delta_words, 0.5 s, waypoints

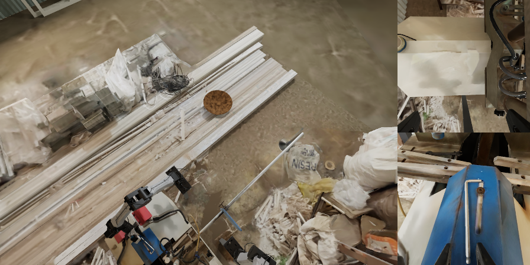R -370 1438 -82, 66 57 -49, -61 3 -79, 28. L 79 1158 -384, -37 89 -28, -66 -3 75, 95. Camera 1524, 0 91 42, 100 0 0

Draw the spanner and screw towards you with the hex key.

R left 1 down 9 near 5 tipnear 1 close 1
